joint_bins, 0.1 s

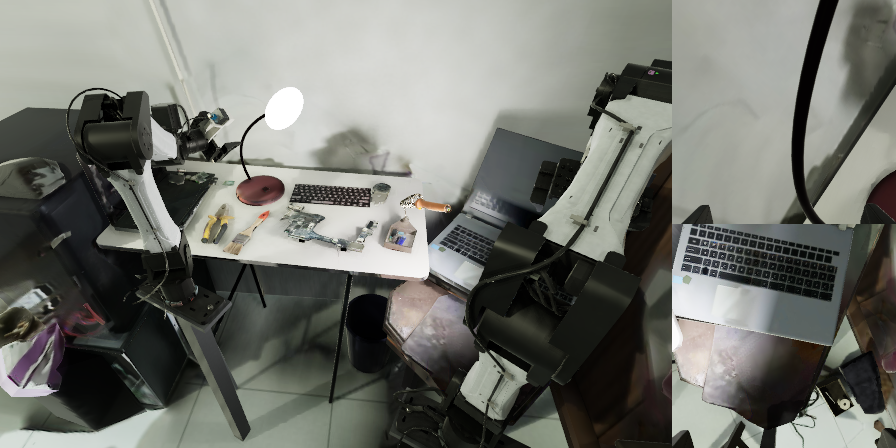R joints -13 76 96 -83 -5 -11, 273 -360 312, 47 -3 -88, -3 -100 2, 95. L joints 38 87 41 32 46 52, 392 463 210, 97 -15 -17, -23 -72 -66, 75. Camera -290 -236 663, 67 36 -65, 47 -88 0

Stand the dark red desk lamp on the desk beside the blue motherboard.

128 128 128 128 128 128 255 129 126 127 126 128 129 203
